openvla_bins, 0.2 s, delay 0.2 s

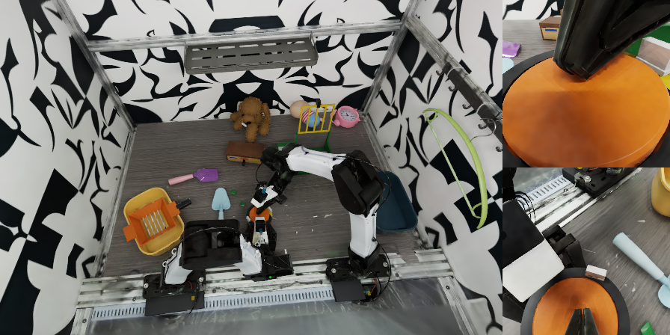R 29 149 895, -53 82 21, -75 -57 33, 0. L 29 210 946, -2 -66 75, 100 -3 0, 62. Camera 940, -2 -56 -83

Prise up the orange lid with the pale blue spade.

128 128 128 128 128 128 0 128 128 128 128 128 128 62
